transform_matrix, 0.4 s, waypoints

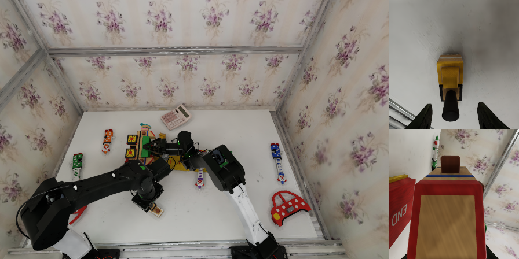R 410 138 112, 2 100 1, -27 0 96, 52. L 186 100 61, 1 -1 -100, 83 -56 2, 55. Camera -126 -59 878, 65 -2 -76, -2 -100 1
right matrix: -0.962 -0.272 0.023 0.410 0.024 0.000 1.000 0.138 -0.272 0.962 0.007 0.112; gripper: 0.052
left matrix: 0.557 0.830 0.012 0.186 0.830 -0.557 -0.012 0.100 -0.003 0.016 -1.000 0.061; gripper: 0.055

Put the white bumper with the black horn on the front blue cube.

right gripper: 0.011
left matrix: 0.553 0.833 -0.007 0.184 0.833 -0.553 0.003 0.105 -0.001 -0.007 -1.000 0.025
